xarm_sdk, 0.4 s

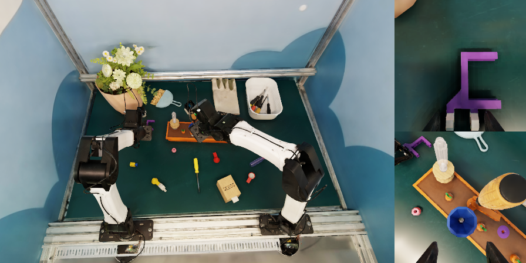R 367 22 165, 50 32 -80, 62 -78 7, 52. L 440 275 16, 55 -5 -83, -8 -100 0, 44. Camera -88 44 935, 49 -2 -87, -3 -100 1
right.set_servo_cartesian([366.5, 22.3, 165.1, 175.1, -36.2, 41.1])
right.set_gripper_position(477)
left.set_servo_cartesian([440.0, 275.4, 15.9, 179.7, -33.5, -4.3])
left.set_gripper_position(402)

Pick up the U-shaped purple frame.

right.set_servo_cartesian([366.6, 22.4, 165.3, 175.0, -36.3, 41.2])
right.set_gripper_position(483)
left.set_servo_cartesian([442.1, 276.0, 16.8, 179.7, -33.9, -4.2])
left.set_gripper_position(414)
